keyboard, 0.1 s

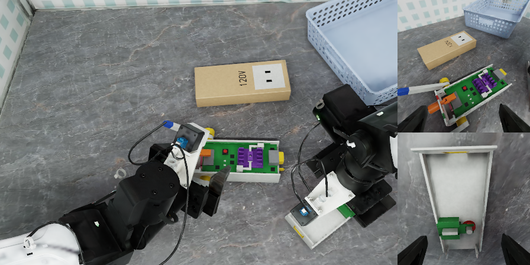R 194 663 220, 0 100 1, -56 -1 83, 91. L -48 589 260, 48 47 74, 84 1 -54, 87. Camera 713, -8 88 47, 100 9 0

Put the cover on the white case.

R> z2
